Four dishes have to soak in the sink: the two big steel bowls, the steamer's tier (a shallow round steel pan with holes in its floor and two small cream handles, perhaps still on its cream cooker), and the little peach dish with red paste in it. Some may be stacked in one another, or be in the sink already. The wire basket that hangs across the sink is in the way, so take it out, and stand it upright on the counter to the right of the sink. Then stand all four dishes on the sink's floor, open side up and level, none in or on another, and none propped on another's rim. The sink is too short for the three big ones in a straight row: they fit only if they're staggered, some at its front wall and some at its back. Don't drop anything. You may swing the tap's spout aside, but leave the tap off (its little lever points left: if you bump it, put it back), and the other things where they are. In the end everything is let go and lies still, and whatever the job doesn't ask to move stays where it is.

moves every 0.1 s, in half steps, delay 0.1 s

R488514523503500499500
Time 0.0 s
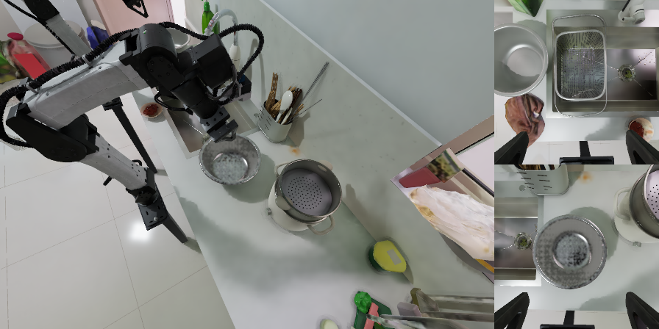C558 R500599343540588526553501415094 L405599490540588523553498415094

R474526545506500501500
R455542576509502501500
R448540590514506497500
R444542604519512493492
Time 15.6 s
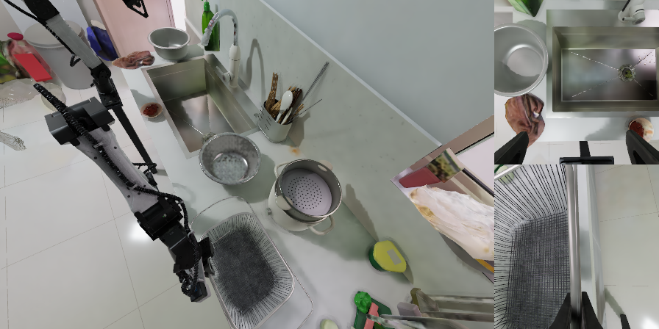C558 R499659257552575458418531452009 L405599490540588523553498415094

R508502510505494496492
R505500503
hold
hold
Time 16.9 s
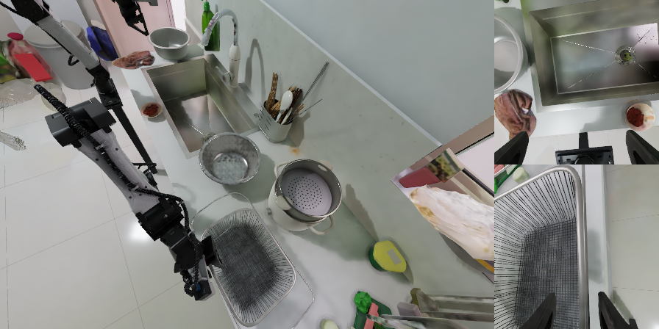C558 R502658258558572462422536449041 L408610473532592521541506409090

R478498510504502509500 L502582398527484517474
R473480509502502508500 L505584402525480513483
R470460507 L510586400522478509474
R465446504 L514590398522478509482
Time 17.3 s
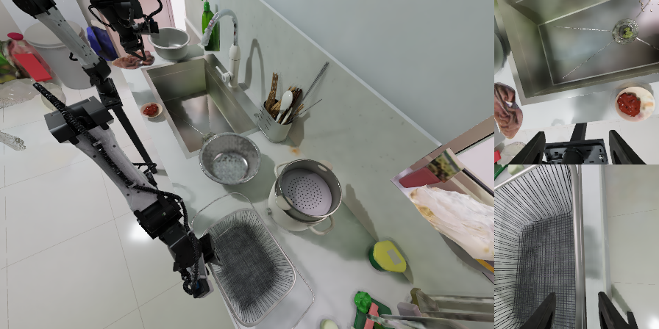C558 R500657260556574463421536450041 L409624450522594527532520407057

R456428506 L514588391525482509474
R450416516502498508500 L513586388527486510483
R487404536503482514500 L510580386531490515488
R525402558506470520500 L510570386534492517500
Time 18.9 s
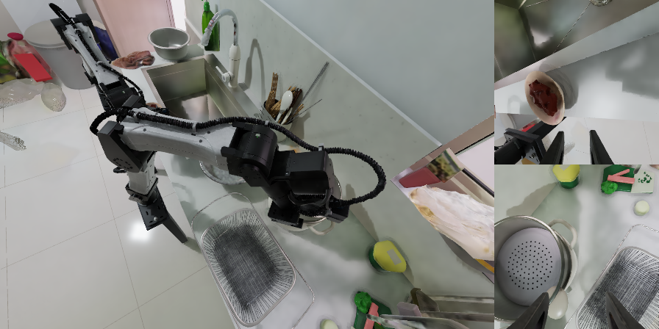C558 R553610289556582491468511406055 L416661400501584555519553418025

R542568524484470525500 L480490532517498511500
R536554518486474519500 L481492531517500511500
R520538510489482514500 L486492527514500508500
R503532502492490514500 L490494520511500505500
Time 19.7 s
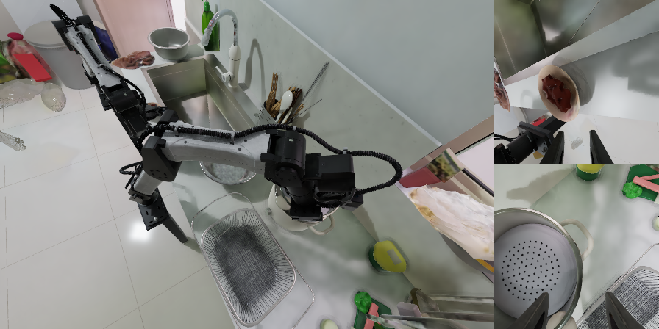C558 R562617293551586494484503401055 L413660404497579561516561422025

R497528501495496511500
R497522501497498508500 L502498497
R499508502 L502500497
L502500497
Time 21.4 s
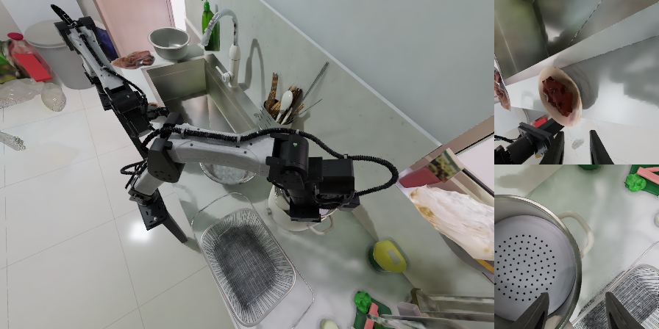C558 R562621293546588493486500401055 L412664408495577563517563424025

L511552528492504495500
L513542517490506494500
L514524504491508492500
L513512499493508493500
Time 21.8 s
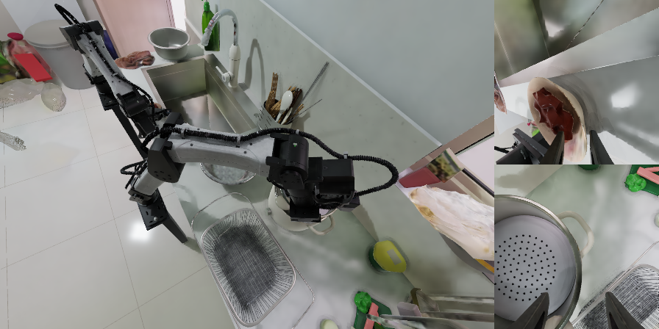C558 R562621293546588493486500401055 L412672414493577564517564425025

L510504495493508496500
L507500497493506496500
L504500498495506497500
L503498499495506497500
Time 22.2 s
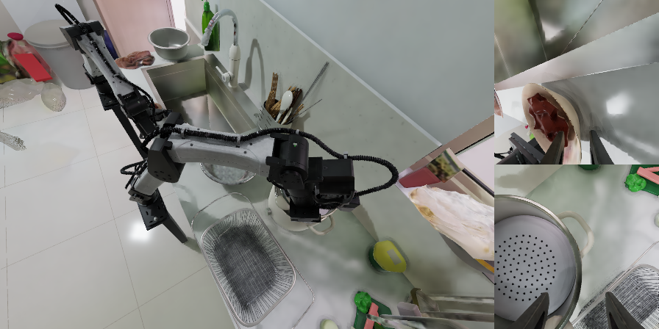C558 R562621293546588493486500401055 L413673414495577563518563424025

L503496499495504497500
L504494498495504497500
L505492496497502498475
L502496497498500499475
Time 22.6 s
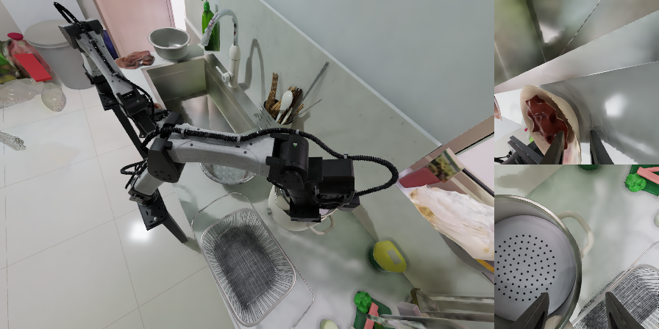C558 R562621293546588493486500401055 L413673414497579562516561423017

L500498500500500500491
L499502497500500500494
L498502499499498502494
L499502497499498502494
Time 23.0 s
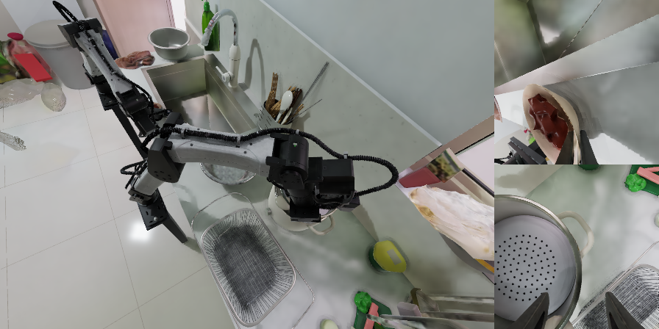C558 R562621293546588493486500401055 L413672414497579562516561423006

L499488497
L499474497
L498460499
L498448499
L497450501
L493460503
L491472506504498505494
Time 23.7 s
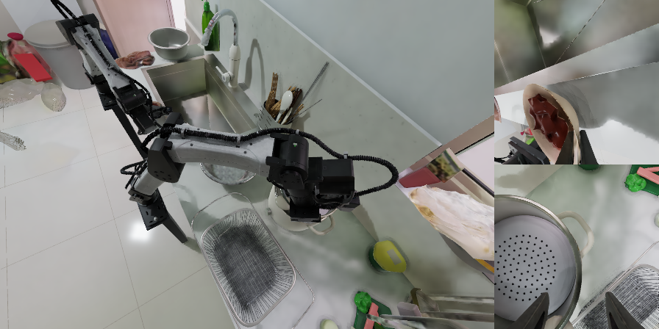C558 R562621293546588493486500401055 L414669413499580560518559421006

L489478507506498506494
L491480506504498505494
L491480506504498505494
L492482505
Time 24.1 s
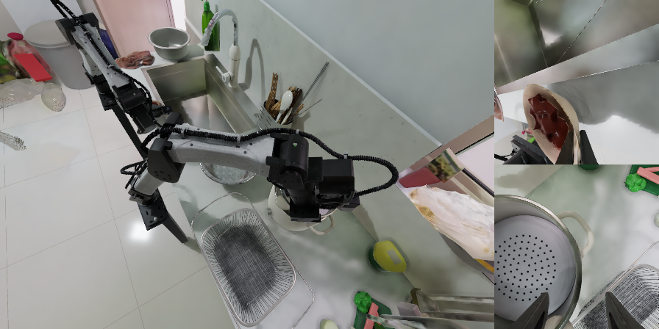C558 R562621293546588493486500401055 L414668413499579561517560422006

L493486503
L494492501
L497496501
hold
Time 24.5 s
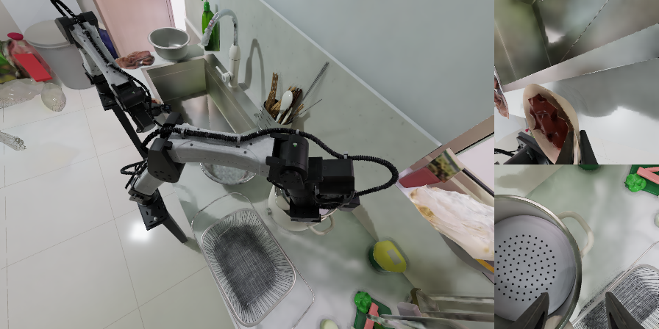C558 R562621293546588493486500401055 L413666414497579562516561423006

hold
hold
L501486524500488500494
L500472552502476501494
L506460593503464502494
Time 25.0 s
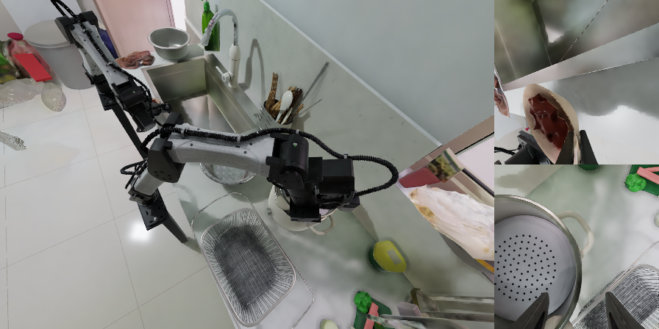C558 R562621293546588493486500401055 L413665415495579561518561423006

L506456622505458503494
L509478640507462504494
L511502648507470507494
L517528647511482509494
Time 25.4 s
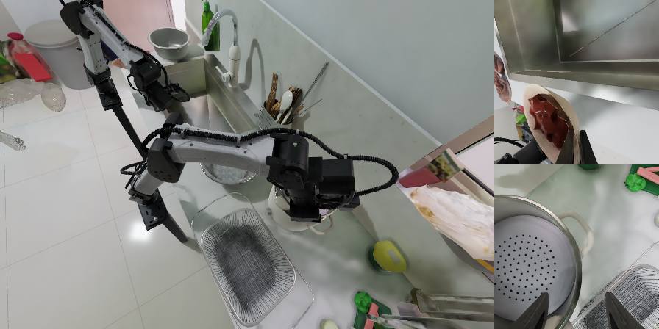C558 R562621293546588493486500401055 L417658433482580557538559429006

L533542643508492505494
L545560636507498500494
L550574632507502500494
L538598625509504501494
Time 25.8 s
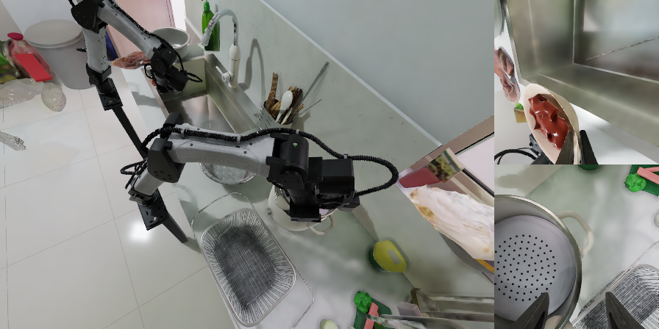C558 R562621293546588493486500401055 L420661455471579554547560436006

L526622620510506504494
L508642604510506504494
L498652593509504501494
L487658577508504498494
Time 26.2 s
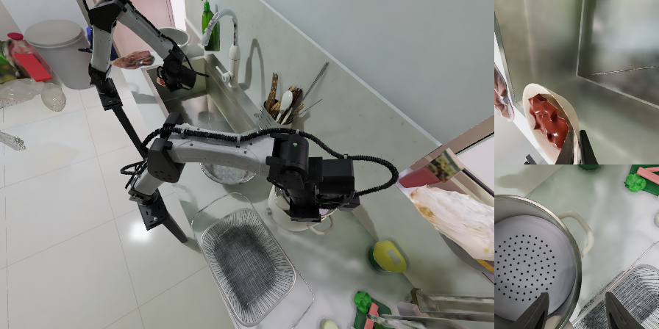C558 R562621293546588493486500401055 L421675473467578552549562439006

L481662568509504496494
L476660561509504496494
L474658557510504495494
L473648554510504495494
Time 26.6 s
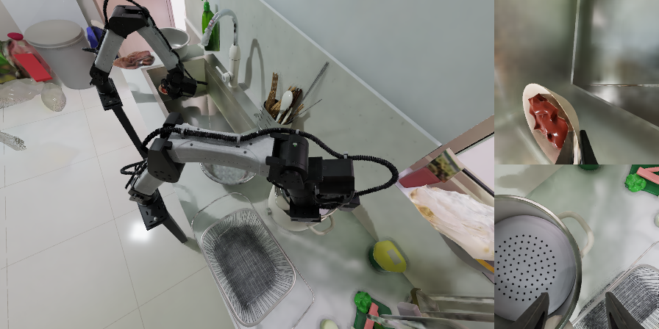C558 R562621293546588493486500401055 L415696482463578551550563440006

L473640551511504493494
L476624546511504493494
L477612540510504495494
L483594532510506495494
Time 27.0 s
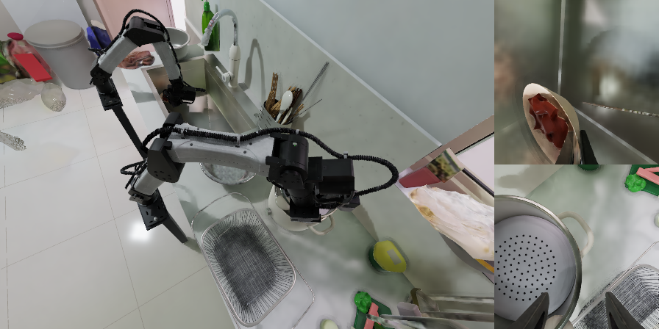C558 R562621293546588493486500401055 L411715488463578550553562442006

L487580525511508497494
L495564520511508497494
L501552517511508497494
L501538517511506497494
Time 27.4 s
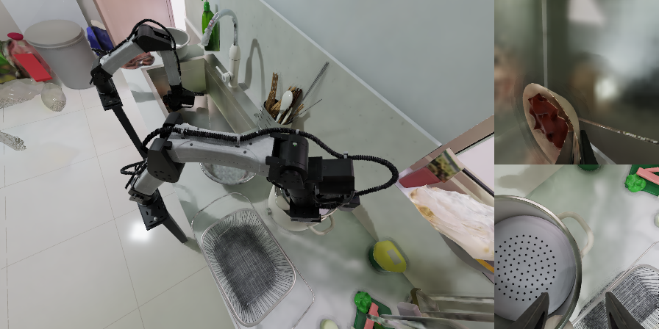C558 R562621293546588493486500401055 L409725489463578550553562442006

L498528515510506499494
L492524514510506499494
L487522513509506501494
L485522512511504502494
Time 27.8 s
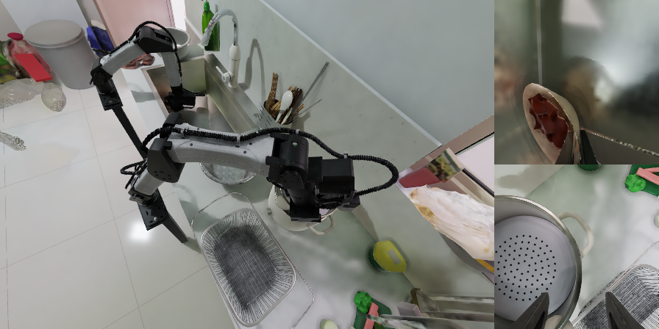C558 R562621293547588493486500401055 L410726490465579551554561442006

L484522511510504504494
L485518509508504503494
L491510506504502500494
L499502506
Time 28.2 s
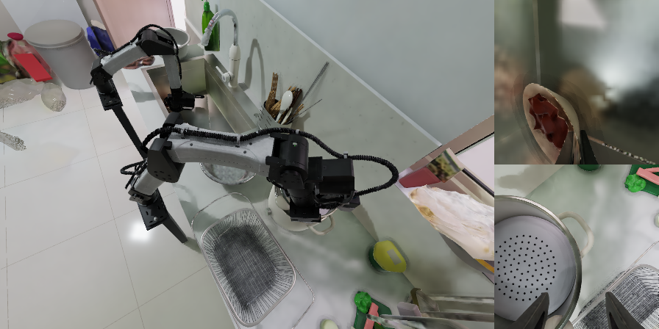C558 R562621293547588493486500401055 L409729491465577553552563443006

hold
L497500498
L495500497
L495500497
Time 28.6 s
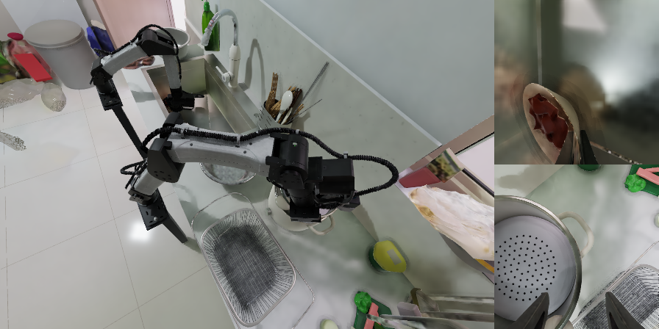C558 R562621293547588493486500401055 L409729492466577555552564444006

L497500498
hold
hold
hold
R515522495 L499500497500500500518
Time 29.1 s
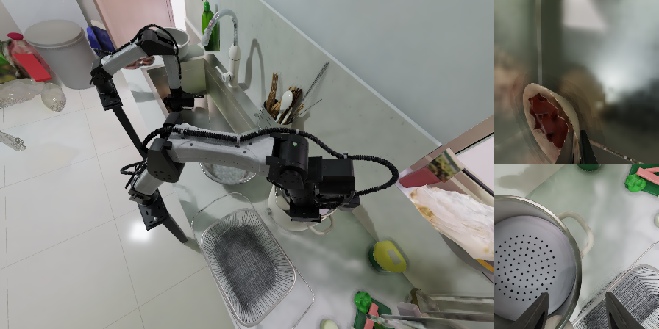C558 R562621293547588493486500401055 L409729492466576554552564443006

R531546491 L499500497500500500518
R539564491 L499500497500500500515
R543582491
R539590494500500507500 L500498496
